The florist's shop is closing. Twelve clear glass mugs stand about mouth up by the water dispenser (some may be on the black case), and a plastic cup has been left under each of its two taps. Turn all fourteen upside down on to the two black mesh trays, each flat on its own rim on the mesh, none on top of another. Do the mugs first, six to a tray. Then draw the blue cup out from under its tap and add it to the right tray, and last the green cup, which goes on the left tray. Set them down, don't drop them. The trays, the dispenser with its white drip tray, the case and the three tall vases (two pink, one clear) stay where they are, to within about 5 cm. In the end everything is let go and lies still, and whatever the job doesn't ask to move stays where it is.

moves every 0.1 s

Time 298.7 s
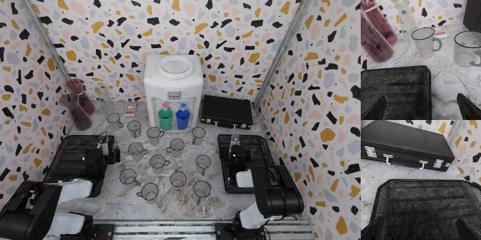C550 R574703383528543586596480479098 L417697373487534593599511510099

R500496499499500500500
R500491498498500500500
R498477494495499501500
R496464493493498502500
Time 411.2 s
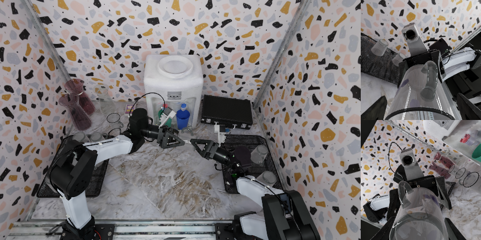C550 R513655357410493543514589543064 L508655355597498476483425436097

R513501488501497499490 L490503499
R529501488501500497490 L477503500499503501500
R541501490501504495490 L465503501499503501500
R547501510500514488490 L454508508501493504500
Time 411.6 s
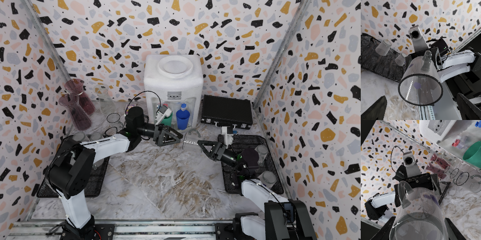C550 R520655356411495546517589542064 L504655358597498478484425436097

R548504528499522481490 L449513514502483506500
R550505539496525474490 L451518516504475512500
R555505544495526469490 L455524519505470517500
R564511541492524464490 L458532519504470522500
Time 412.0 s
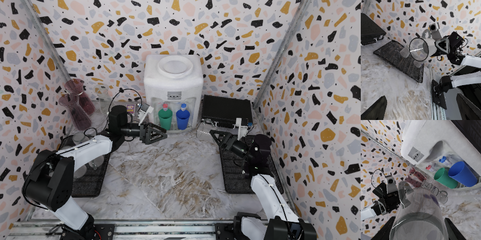C550 R538653369428514568548580536064 L488656365600508505509429430097

R568517535489521461490 L457538518503472526500
R572525532485516459490 L456544518502474531500
R574527529482512458490 L455546517501476534500
R572527526479506458490 L456543517501479537500
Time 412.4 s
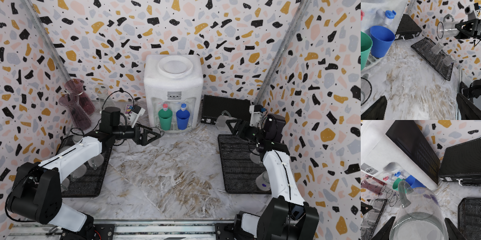C550 R561657385455546576581556513064 L476666371589533532546440435097

R570524523478503459490 L457536517502482538500
R564523518475498462490 L459531517503485540500
R560522513473494464490 L461532515501488541500
R552521504471490468490 L466534512499491542500
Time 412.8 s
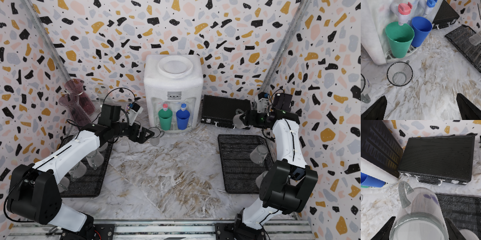C550 R582664397480575563597522505064 L466671379564559549575466443097

R546521496469487471490 L472539511496494543500
R537522482466484475490 L481547510494497540500
R532523473463481478490 L486548512493499537500
R523534475469483485490 L499546512494501522500
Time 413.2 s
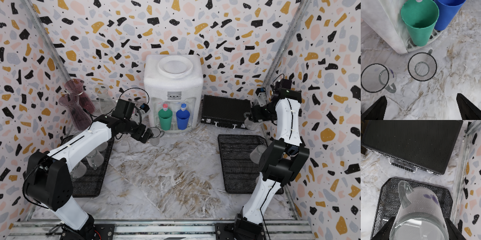C550 R595670401497592539599496517064 L463681385538578549584494446097

R515544479475486491490 L510541513495503509500
R505543480483492499490 L511532507496503502500
R499534485490498503490 L511523505497503500500
R497520489495500504490 L510512502499503499500
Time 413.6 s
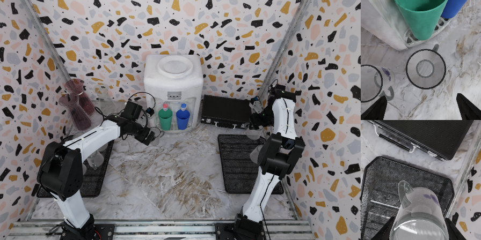C550 R597683396499598521596495526064 L464690387533583546584496446097

R499507494499501503490 L508508500499503499500
R500496497501501502490 L507506499
R500495496 L506507498
R499495494500501503490 L506507498498502499500
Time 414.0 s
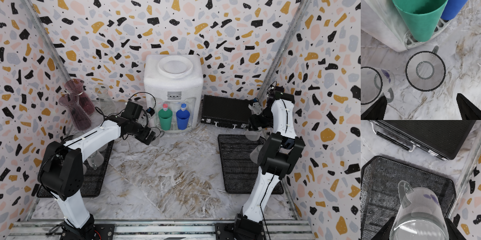C550 R597685396499598522596495526064 L464690388533582546584496446097

R499496493500501503490 L506507498498502499500
R498496494500501503490 L506507498
R497496494 L505505498
R498494496 L503502498
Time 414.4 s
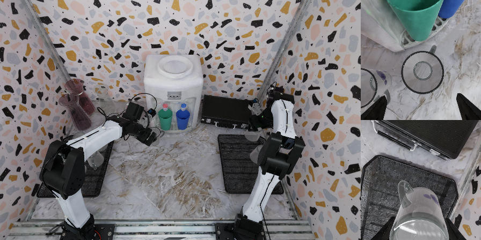C550 R597686396498598521596497526064 L466692388534583544583495445097

R498493496
R499494497
R499497498
hold
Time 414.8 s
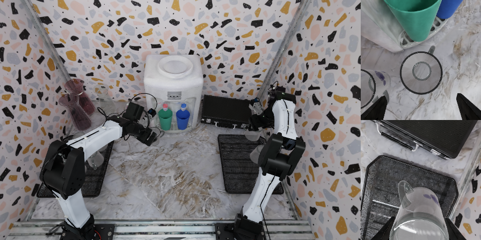C550 R597684395497597522596498526064 L466692387535583544583495444097

hold
hold
R501511503 L504506506
R502522506501500499490 L508513512
R503536508 L513522519501500500500
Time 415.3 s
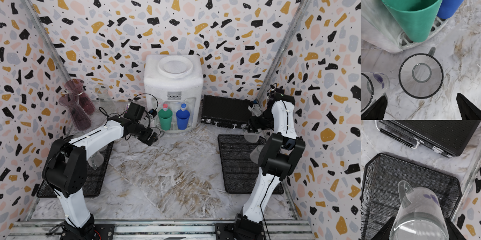C550 R596688394496598520597499526064 L467695389535583544583495444097

R504542511504500498490 L516526523
R504539513505500498490 L514523521
R505534515506500497490 L512517519
R505525515507500497490 L508509515503498499500
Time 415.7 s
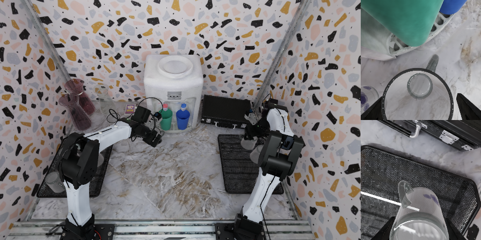C550 R596702393495598518597500526064 L471704393535584542582494443097

R504521513506500498490 L505505513503498499500
R503517510504500498490 L503501510
R502512509503500499490 L501500508
R502509508 L501499506
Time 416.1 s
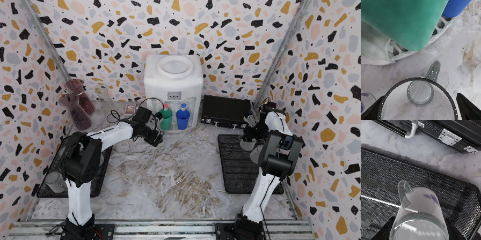C550 R597706395496598521596498526064 L472705395536583543581495442097

R501509506 L500499505
R500509504500500499519 L500500505500498501460
R500509503500500499519 L500500504500498501460
R500508502500500500515 L499501503499498501473
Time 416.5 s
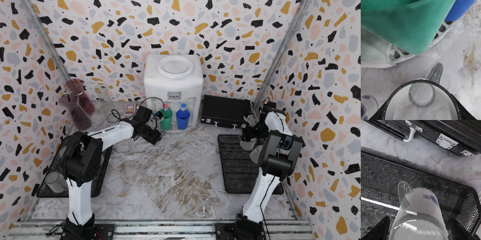C550 R597706396496597523596498526081 L473705396536582544582495443073

R500509501 L498501500499498501480
R500508500 L498501500499498501480
R500507500 L498501499499499500480
R499494499 L498487499500500500490
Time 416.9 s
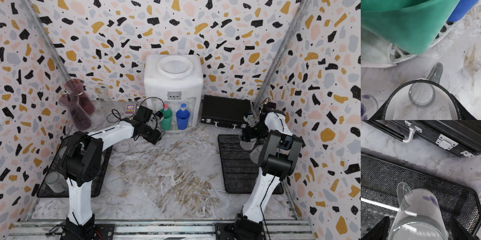C550 R597707396496597523596497526082 L473705396535582544582495444073

R499481497 L498474498502500499490
R493454496503502503517 L498455496503499498490
R487430496509503506517 L499436496504499496490
R471417498523503517509 L504420491508494482490
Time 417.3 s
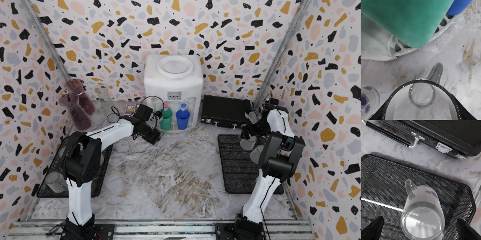C550 R595696396493596527597499525098 L472702394533585541584494445073

R458415501536503527500 L510408489512489468490
R446430491539500535500 L511415479512487458490
R441443487537497539500 L512428474510488453490
R436451481534491540500 L511440473507490451490
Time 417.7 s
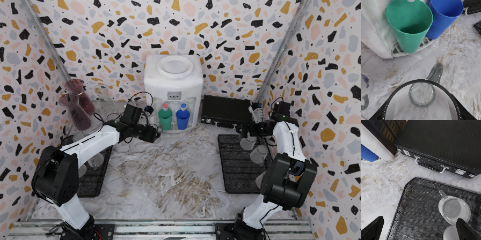C550 R578676389467576557594521526098 L473685384550570551585470457073

R433450475533486540500 L511443472506491450490
R431452464530481538500 L516437471506494448490
R431452456527477536500 L519429470506497446490
R432457450523472533500 L524426473506501445490
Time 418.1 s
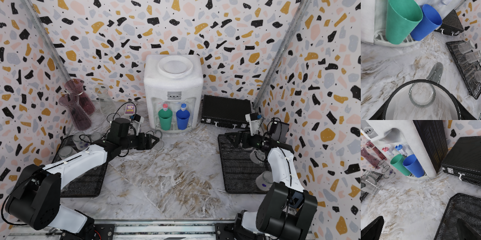C550 R558666375436542565576546545098 L474680372568549554570435471073

R432463446519469530500 L526427475504503446490
R433469447515466525500 L529431477502507448490
R436473448512466521500 L530432475501510449490
R440474459511470516500 L533431474501515451490
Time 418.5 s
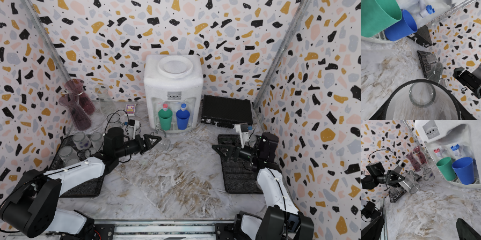C550 R536660357412515544544557570098 L480672367582521553536409480073

R442475467510474512500 L534434472500518453490
R442477490510486507500 L532440471500518460490
R442481509509496503500 L528442469501516466490
R454487513506500502500 L519446471506512477490
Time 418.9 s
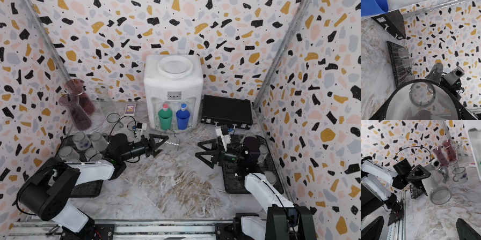C550 R516658348403506522522556580098 L491665362591498541503401490073

R466489512504501501500 L511452475510507485490
R483487513505503501500 L502461483511504490490
R492487512505503501500 L498466488511501492490
R498490512504504501500 L495467490512501492490
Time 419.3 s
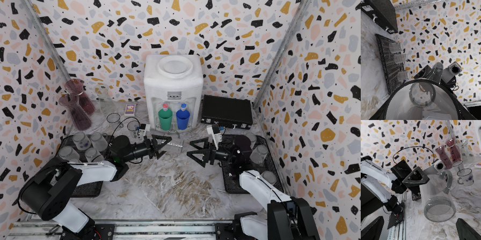C550 R510657349402506521521555581098 L494663359592494538498400491073

R499492510504504501500 L495467490512501493490
R499492510504503501500 L495467490512501493490
R498492509504503500500 L495467491512501493490
R498493507503502500500 L496470492511500493490
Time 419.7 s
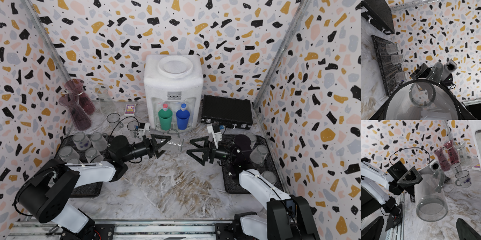C550 R510656350403505523522554581098 L493659358592491537495401487073

R499495504 L497478494509500495490
R499499502 L498488496506500497490
L499495498503500498490
L500498499
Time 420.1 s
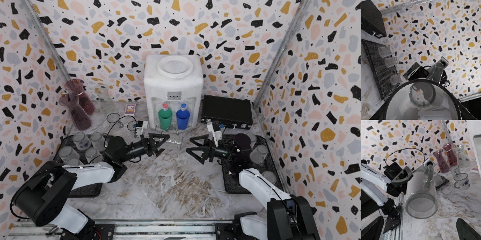C550 R510655351403505524523553581098 L493655357592485537492402481073

hold
hold
L501502500
L501503501
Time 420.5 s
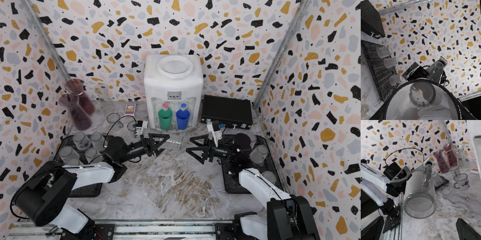C550 R510655351403505524523553582098 L493654356592484536491403480073

L501503501
L500503501
L500503501
L500502501
L500502501
R491500504500502500500 L500502501
R482500509500504500500 L500502501
